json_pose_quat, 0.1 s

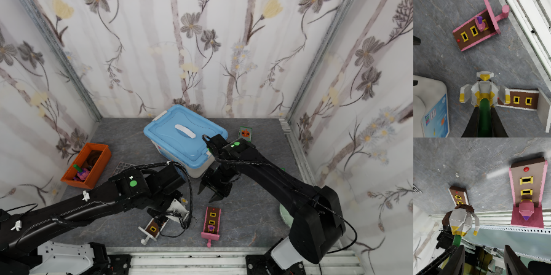R 196 -62 169, -26 48 -84, -49 -81 -31, 45. L 151 40 170, 11 -27 -96, -80 55 -25, 14. Camera -57 -60 803, 63 -1 -77, 0 -100 1
{"right": {"position": [0.196, -0.062, 0.169], "rotation": [0.213, -0.934, 0.219, 0.187], "gripper": 0.045}, "left": {"position": [0.151, 0.040, 0.170], "rotation": [0.015, 0.449, -0.881, 0.148], "gripper": 0.014}}

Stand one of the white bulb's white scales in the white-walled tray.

{"right": {"position": [0.193, -0.039, 0.165], "rotation": [0.191, -0.918, 0.256, 0.237]}, "left": {"position": [0.148, 0.033, 0.174], "rotation": [0.007, 0.431, -0.886, 0.173], "gripper": 0.000}}
